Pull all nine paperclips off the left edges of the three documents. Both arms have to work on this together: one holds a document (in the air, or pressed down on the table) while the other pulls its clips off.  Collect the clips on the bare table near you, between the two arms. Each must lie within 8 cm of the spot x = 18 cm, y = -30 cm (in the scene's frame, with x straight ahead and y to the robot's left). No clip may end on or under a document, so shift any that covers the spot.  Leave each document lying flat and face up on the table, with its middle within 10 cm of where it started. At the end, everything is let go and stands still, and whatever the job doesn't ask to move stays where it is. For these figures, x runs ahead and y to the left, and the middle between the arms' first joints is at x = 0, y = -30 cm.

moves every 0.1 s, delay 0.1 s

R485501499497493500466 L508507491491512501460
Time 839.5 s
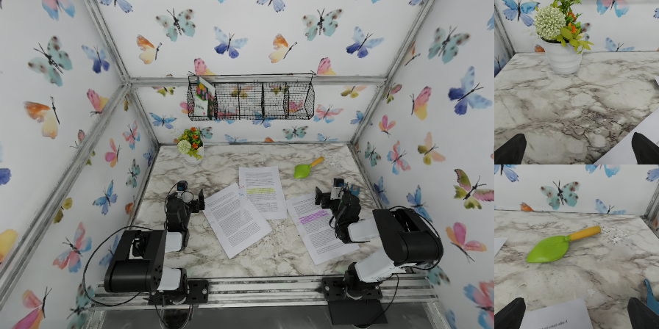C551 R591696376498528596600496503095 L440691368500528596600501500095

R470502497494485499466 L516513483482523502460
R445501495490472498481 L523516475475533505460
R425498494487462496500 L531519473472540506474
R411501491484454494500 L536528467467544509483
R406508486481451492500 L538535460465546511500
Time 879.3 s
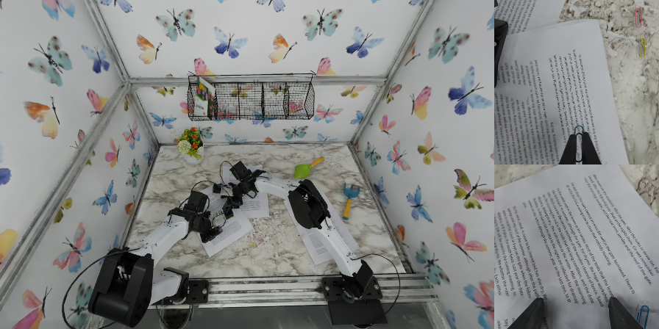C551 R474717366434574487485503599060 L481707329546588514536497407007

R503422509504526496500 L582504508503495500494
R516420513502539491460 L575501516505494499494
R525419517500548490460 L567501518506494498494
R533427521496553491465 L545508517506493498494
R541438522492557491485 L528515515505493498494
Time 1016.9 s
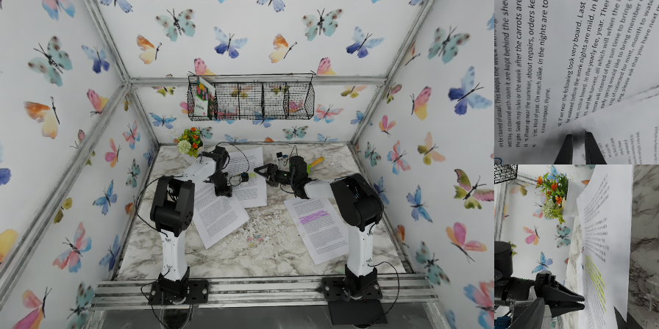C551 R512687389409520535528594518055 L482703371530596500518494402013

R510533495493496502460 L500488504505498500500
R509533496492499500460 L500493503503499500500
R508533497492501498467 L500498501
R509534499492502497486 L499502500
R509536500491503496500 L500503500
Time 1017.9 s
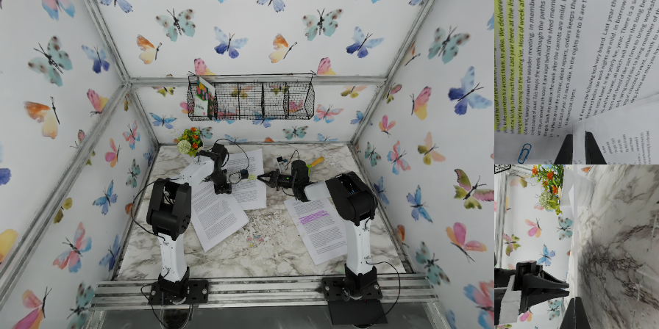C551 R514694387407519530524596514001 L482698373530595505520499402013

R502503502 L500504500
R502503502 L500504500
R501503502 L500503500
R501503501
R501503501
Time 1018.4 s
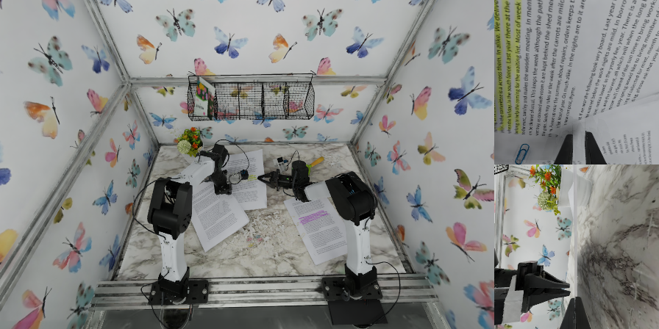C551 R514694387407520530524596513001 L482700373529596504520498402013

R501502501
R501502501
hold
hold
hold
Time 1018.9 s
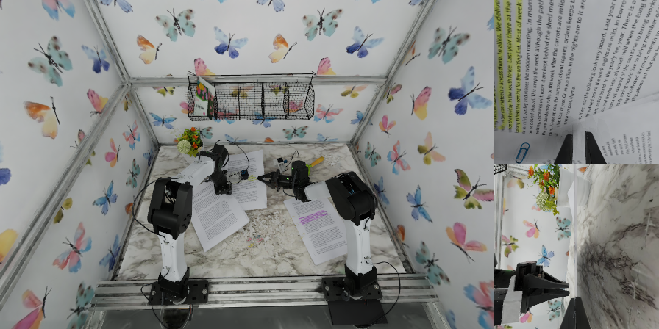C551 R514695387407520530525596512001 L482700373529596504520498402013

hold
hold
hold
hold
hold
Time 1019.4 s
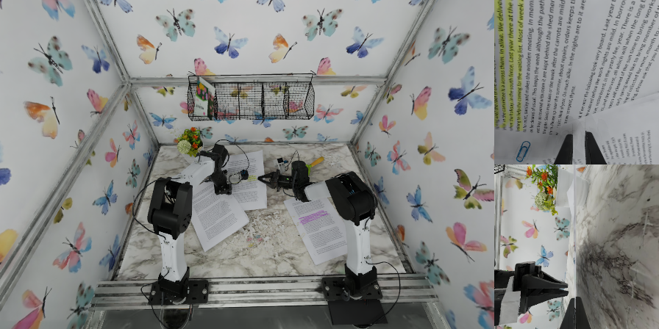C551 R514695387407521530525596512001 L482700373529596504520498402013

hold
L499504500
L497510500
L495515499
L493520498
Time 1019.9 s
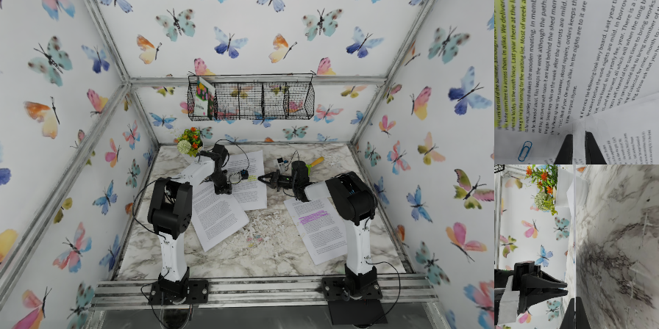C551 R514695387407521530526596512001 L482700373530595505519499402013

L493520498
L495518498
L498516498
R500498501501500499500 L498516497
R500498501502500498500 L498516497
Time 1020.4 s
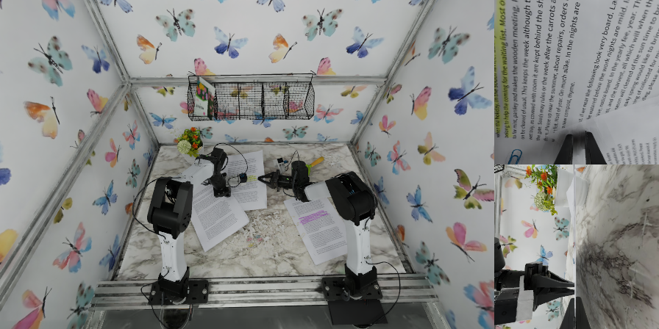C551 R514695387407521530526596512001 L480705372530595505519499402013

R500497501502500497500 L498517496
R500496500503500496500 L498518495
R499494500504500496500 L497518494
R499494500504500496500 L497517494
R500494501504500496500 L497515494
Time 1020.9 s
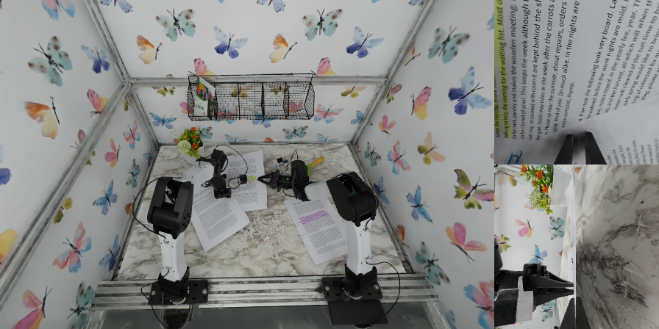C551 R514696388408525531531594515001 L481707373531595506519500402013

R500493501504500496500 L496514493
R500494501503500495500 L496514493498500502500
R500496500503500496500 L496514493498500502500
R500497500503500496500 L496514493498500502500
R501497500502500498500 L495512492497499502500
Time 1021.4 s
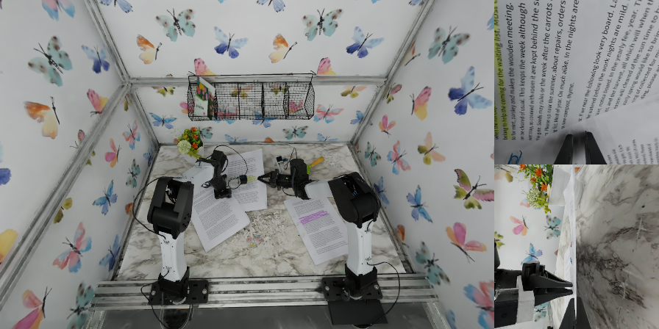C551 R514696388409528531535592518001 L481707373532595507519501402013

R500496500 L495511492497499503500
R500496500 L495511492497499503500
R500496500 L495511492497499503500
R500496500 L495511493497499503500
R501497500 L494511493497499503500
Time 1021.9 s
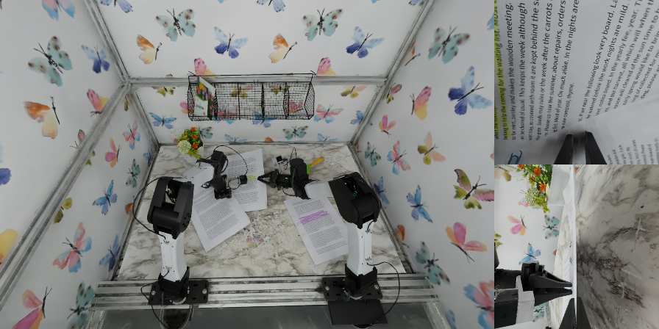C551 R514695388410529531536591519001 L481708373532595507519501402013

R500497501 L494511493497499503500
R500497501 L494511493497499503500
R500497501 L495511492497499503500
R500498500 L494511492497499503500
R500498500 L494511492497499503500
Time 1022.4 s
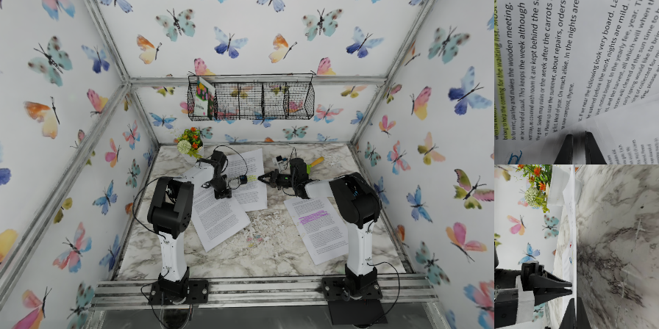C551 R514695388410530531536591519001 L481707373532595507519501402013

R500498500 L494511492497499503500
R500498501 L495511492497499503500
R500498500 L495511492497499503500
R500498500 L494511493497499503500
R500498500 L494511493497499503500
R500498500 L494511493497499503500
R500498500501500500500 L495511492497499503500
R500497500 L495511492497499503500
R500496500502500498500 L495512492497499503500
R499496500503500497500 L494513493497499503500
R499495500503500495500 L494514493497499503500
R498495500504500494500 L494516493497499504500
R497495500504500493500 L494517493497499504500
R497495501505500493500 L494518493497499504500
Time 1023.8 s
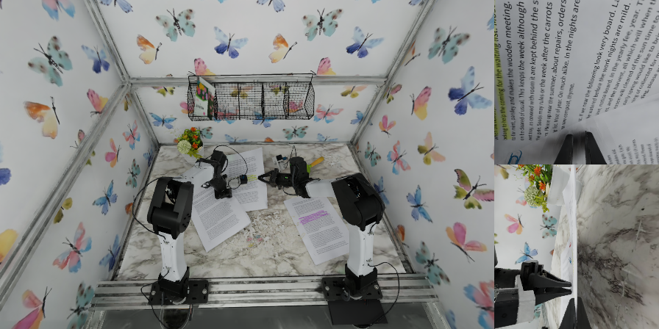C551 R514693387411533532540589521001 L482707373533594507519501402013

R497496501504500493500 L493519493497499504500
R497497501504500494500 L494518493497499504500
R497498501504499496500 L495515494497499504500
R497498501504499497500 L494515494497499504500
R497499501505498498500 L494515494497499504500
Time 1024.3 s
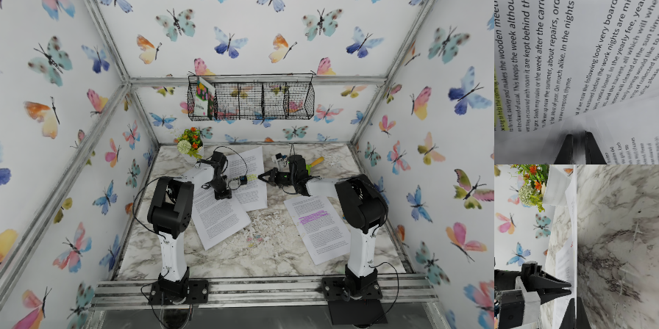C551 R514692387414538534546586521001 L481708373533594507519501402013

R497499501505498498500 L494515494497499504500
R497499501505498498500 L494515494497499504500
R497499501505498498500 L494515494497499504500
R497499501505498499500 L494515494497499504500
R498499501504499499500 L494515494497499504500
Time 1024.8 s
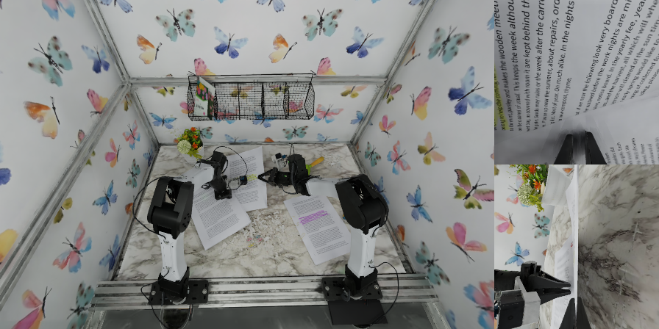C551 R514692387414538534547586522001 L481708373533594507519501402013

R499499502504499499500 L494515494497499504500
R499499502503499499500 L494515494497499504500
R499499502503499500500 L494515494497499504500
R499499502503500500500 L494515494497499504500
L494515494497499504500
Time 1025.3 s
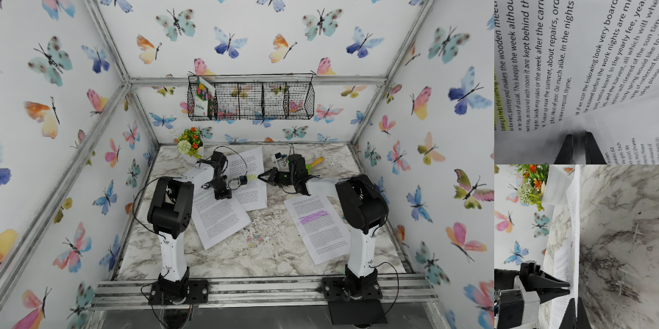C551 R514692387414538534547585523001 L481708373533594507519501402013

L494515494497499504500
L494515494497499504500
L494515494497499504500
L494515494497499504500
L494515494497499504500
L494515494497499504500
L494515494497499504500
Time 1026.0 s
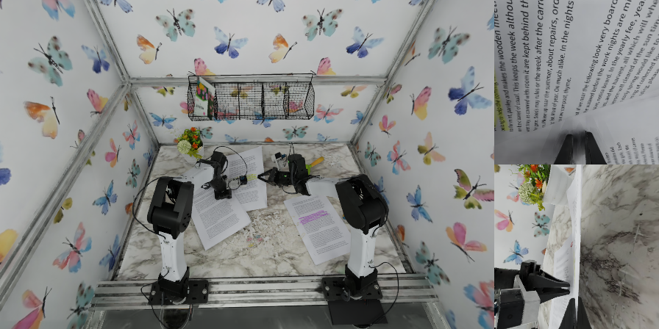C551 R514692387414538533547585525001 L481708373533594507519501402013

R500501502 L498507497497499504500
R500502501500501502500 L501498500497499504500
R500504501498501503500 L500489500497499504500
R502509501494502504500 L499483498497499503500
R502513499490502505500 L494475495497499502500
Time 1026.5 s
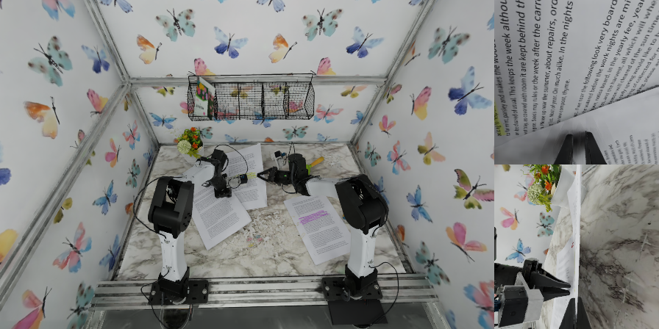C551 R513688388412532535544583534001 L481706374530595507519501402013

R503519497485502506500 L490468493497499501500
R502525494481502507500 L475465491498498501528
R503529492478501507500 L463463490500499500528
R503530490476500508500 L449472493501498500515
R503530489474500508500 L445483495
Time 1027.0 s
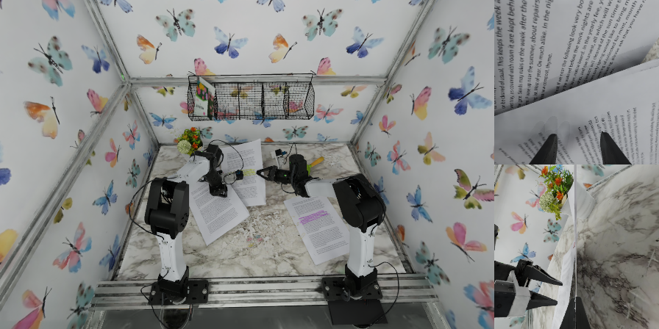C551 R513687390411525538540583538001 L471698373528596504522498402040

R502528488475499507500 L446498495
R501525487475498505500 L448508493500502499500
R501524487476498504500 L449510494
R501523486476498504500 L450511497501503498500
R501523486476498504500 L459515498501503498500
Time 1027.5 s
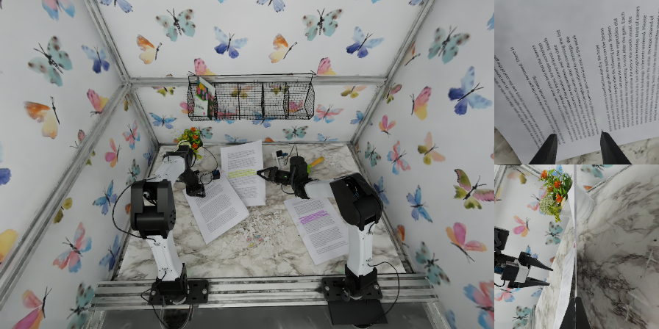C551 R513689391411524539538585536001 L447700372527596507525499403040

R501522486477498504500 L468521497500503497500
R500519486479497503500 L483522497500503497500
R498515487482497502500 L491520499500503497500
R498510489486498502500 L498519500501503497500
R497505493491499502500 L501520500501502497500
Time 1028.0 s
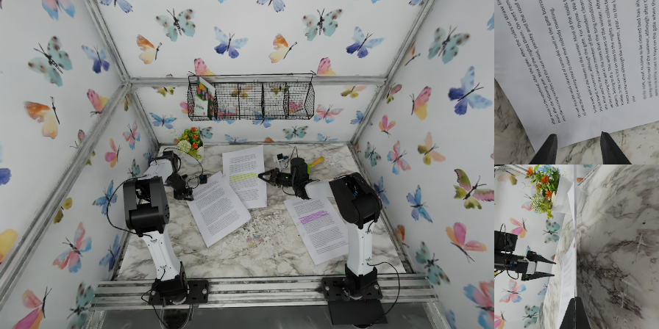C551 R515694389410528534537590522001 L438708372527596505524499403040

R498500496495499502500 L502521499
R498497500 L502521499
R498495501 L501518499
R498495503 L501516497
R499495503 L500514496
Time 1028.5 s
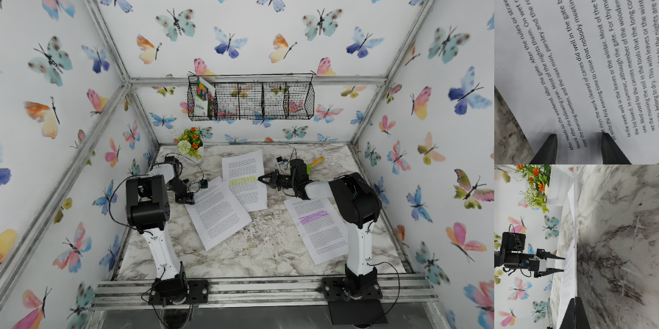C551 R514696387410529531536592517001 L438715371528596505522499403040

R499495503 L500516494
R499495503 L500515494
R499495503 L499514494
R499496503 L499514493
R499496503 L499514493
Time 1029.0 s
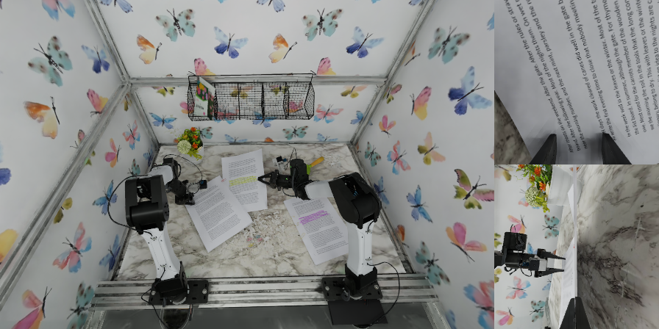C551 R514695387410529532536591519001 L438716371531595507523500403040

R499496503 L500514493
R499496503 L499514493
R499496502 L499514493
R499497502 L498514493498500502500
R500497502 L498514493497500502500
R500497502 L498514493497500502500
R500498502 L498514493497500502500
R500498501 L497514493497500502500
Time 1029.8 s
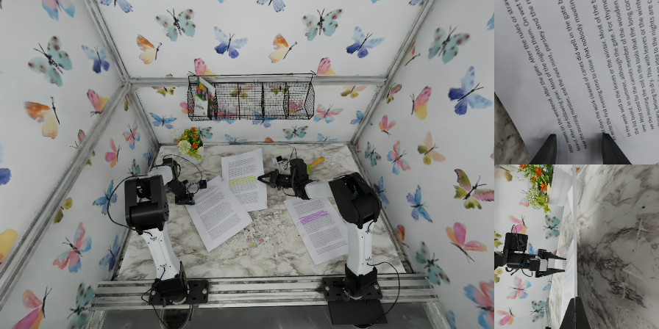C551 R514695387409529532535592519001 L438716371531595508524500403040

R500498501 L497514493497500502500
L497514493497500502500
L498514493497500502500
R504499502 L498514493497500502500
R508499504500501499500 L497514493497500503500
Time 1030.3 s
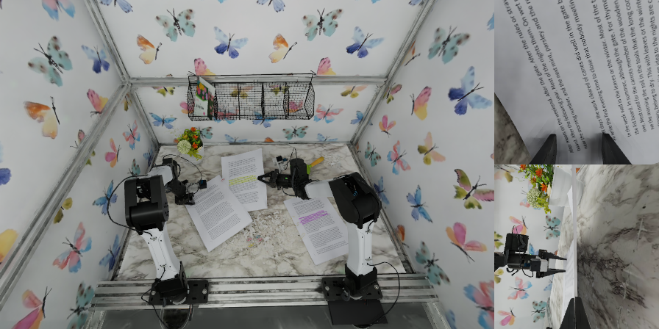C551 R514695388409528532535592518001 L438716371532595508524500403040

R512499506 L497514493497500503500
R516499508499501499500 L498515493497500503500
R518500508498500498500 L497515493497500503500
R522502509498501498500 L497515493497500503500
R526503510498501497500 L497515493497500503500
R529505510498502497500 L497515493497500503500
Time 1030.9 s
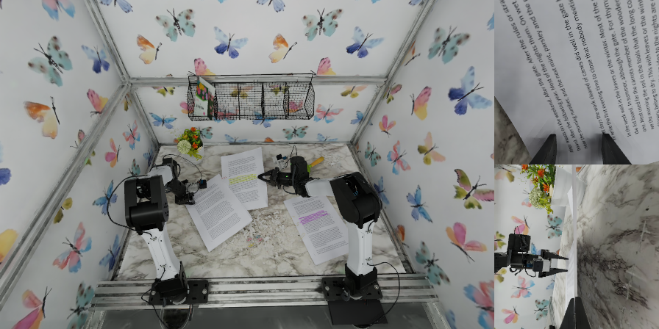C551 R515693389409528529534592517001 L438715372533594508523500403040

R530505511499502496500 L496515492496500503500
R532506512499502496500 L495516492496500504500
R533506513499503496500 L494516491496500504500
R533507513500504495500 L493516491495500505500
R530508512500504495500 L492515490495499505500
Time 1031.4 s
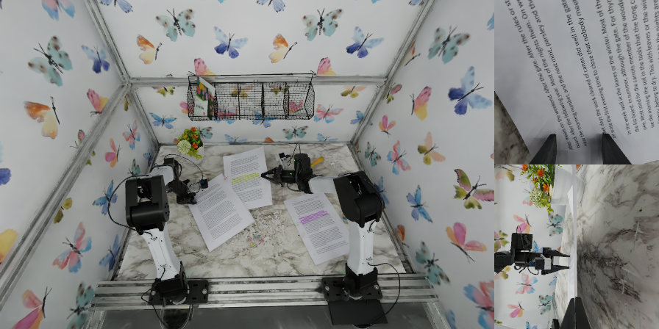C551 R518693390408529526533593516001 L440715372534593509522501402040

R528507512501505496500 L491515491495499505500
R525507512501506496500 L491515491495499505500
R525508512501506496500 L491515491495499505500
R525508512501506496500 L491515491495499505500
R524508512501506496500 L491515491495499505500
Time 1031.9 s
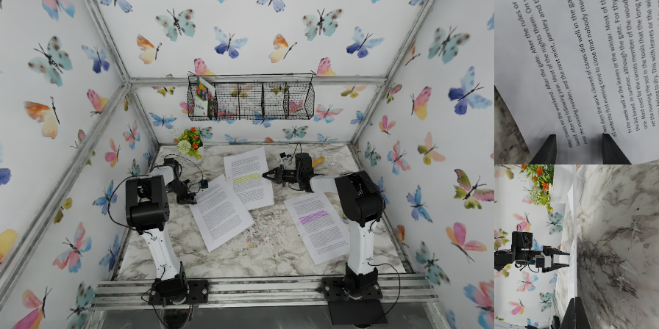C551 R520693390408529525533593515001 L440716372534593509522501402040

R521507511501506496500 L491514490495499505500
R514506509501505496500 L491514490495499505500
R507505505501504497500 L493511490495499504500
R506504505500504497500 L493510491495499504500
R505504505499504498500 L493509491495499504500
